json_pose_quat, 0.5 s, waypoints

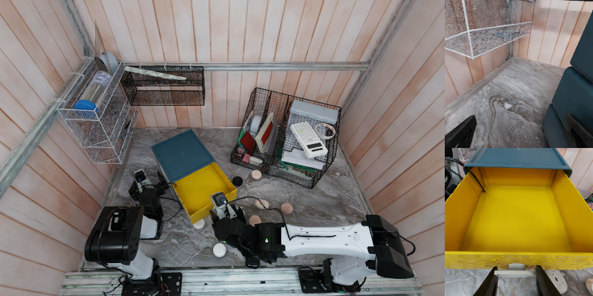R 185 77 193, 75 46 -48, 53 -85 1, 41. L 363 370 110, 91 38 -15, 40 -92 7, 97. Camera -111 66 888, 63 -1 -78, -2 -100 0
{"right": {"position": [0.185, 0.077, 0.193], "rotation": [0.137, -0.827, -0.236, -0.492], "gripper": 0.041}, "left": {"position": [0.363, 0.370, 0.110], "rotation": [0.106, -0.739, -0.176, -0.642], "gripper": 0.097}}

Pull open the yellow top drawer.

{"right": {"position": [0.182, 0.070, 0.193], "rotation": [0.135, -0.826, -0.243, -0.490], "gripper": 0.036}}
